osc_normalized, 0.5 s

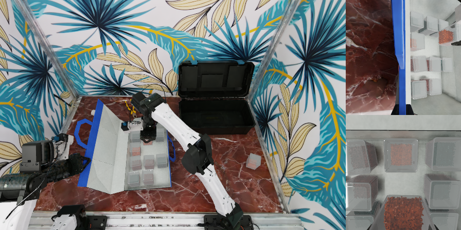R 337 49 156, 0 22 -98, 100 7 2, 50. L 176 248 245, 59 -34 -73, 7 -88 47, 5. Camera -111 -66 884, 62 -1 -78, 0 -100 1

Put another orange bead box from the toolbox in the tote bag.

[0.033, 0.025, -0.282, -0.023, 0.016, 0.001, 0.16, 0.000, 0.000, 0.000, 0.000, 0.000, 0.000, 1.00]
